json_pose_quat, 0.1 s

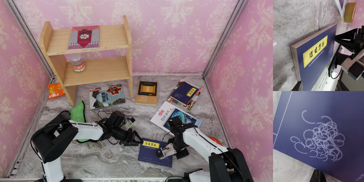R 154 -262 14, -6 0 -100, 95 32 -6, 0. L 199 -69 48, -22 -85 -49, -8 -48 87, 49. Camera -121 -53 877, 63 0 -78, 0 -100 0
{"right": {"position": [0.154, -0.262, 0.014], "rotation": [0.027, -0.584, -0.811, 0.017], "gripper": 0.000}, "left": {"position": [0.199, -0.069, 0.048], "rotation": [0.501, 0.857, -0.092, -0.074], "gripper": 0.049}}

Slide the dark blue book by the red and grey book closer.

{"right": {"position": [0.151, -0.265, 0.031], "rotation": [0.019, -0.588, -0.808, 0.023]}, "left": {"position": [0.196, -0.067, 0.053], "rotation": [0.509, 0.851, -0.104, -0.072], "gripper": 0.050}}
